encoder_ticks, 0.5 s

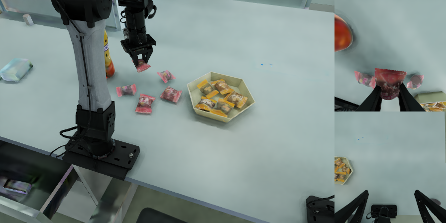R joints -12 76 97 -85 -5 -12, 271 -353 307, 45 1 -89, 2 -100 0, 95. L joints 4 107 76 -60 1 -41, 335 334 65, -1 -1 -100, 71 -71 0, 30. Camera -279 25 551, 64 22 -73, 32 -95 -1
1910,2918,3152,1087,1986,1911,95,2095,3260,2918,1360,2055,1581,30

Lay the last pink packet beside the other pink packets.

1910,2918,3152,1087,1986,1911,95,2095,3307,2861,1464,2049,1582,29
